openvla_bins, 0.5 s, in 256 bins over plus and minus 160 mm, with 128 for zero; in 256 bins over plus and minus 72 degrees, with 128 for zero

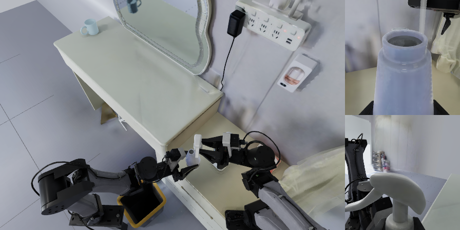R 90 101 670, -97 -25 -4, 20 -85 49, 29. L 74 170 783, 93 -27 25, 36 75 -55, 56. Camera 932, 0 -56 -83

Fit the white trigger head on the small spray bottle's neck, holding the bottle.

128 128 128 128 128 128 65 128 127 126 128 129 128 111
